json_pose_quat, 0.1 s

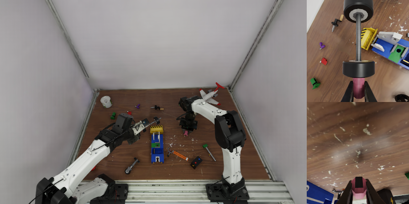R 319 -138 47, -22 6 -97, -32 -95 1, 22. L 269 153 167, 54 -34 -77, -79 -50 -34, 17. Camera -110 37 879, 64 3 -77, 1 -100 -4
{"right": {"position": [0.319, -0.138, 0.047], "rotation": [0.013, -0.980, 0.160, 0.113], "gripper": 0.022}, "left": {"position": [0.269, 0.153, 0.167], "rotation": [0.000, -0.798, 0.498, -0.339], "gripper": 0.017}}

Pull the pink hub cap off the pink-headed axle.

{"right": {"position": [0.322, -0.143, 0.046], "rotation": [0.016, -0.986, 0.129, 0.109], "gripper": 0.000}, "left": {"gripper": 0.000}}
